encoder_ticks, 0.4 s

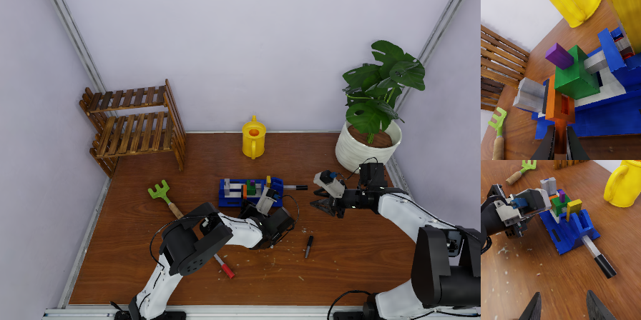R joints -3 88 50 -23 -51 -53, 336 -188 127, 34 76 -56, 91 -41 -1, 44. L joints -56 124 69 -4 -66 -8, 368 36 45, 87 34 -35, -1 -71 -71, 12. Camera -108 43 882, 63 1 -78, 0 -100 -1
2014,3047,2622,1791,1471,1446,44,1415,3463,2833,2008,1291,1956,12

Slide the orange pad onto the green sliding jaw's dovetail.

2014,3047,2622,1791,1471,1446,44,1420,3468,2840,2026,1300,1971,9
